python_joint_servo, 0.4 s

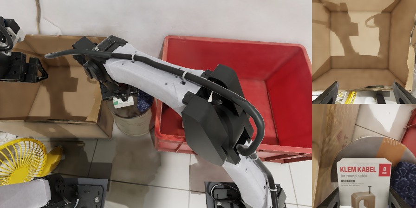R joints 54 136 121 -64 10 38, 323 130 223, 24 4 -97, 25 -97 2, 65. L joints 23 85 75 -61 9 22, 310 368 340, 36 -1 -93, -1 -100 0, 83. Camera 46 6 730, 43 1 -90, 3 -100 0
right.servo_j([0.934, 2.380, 2.105, -1.126, 0.177, 0.665])
right.gripper.move(0.065)
left.servo_j([0.406, 1.483, 1.317, -1.072, 0.152, 0.388])
left.gripper.move(0.083)

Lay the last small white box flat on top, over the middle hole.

right.servo_j([0.881, 2.198, 2.182, -1.320, 0.183, 0.671])
right.gripper.move(0.054)
left.gripper.move(0.084)
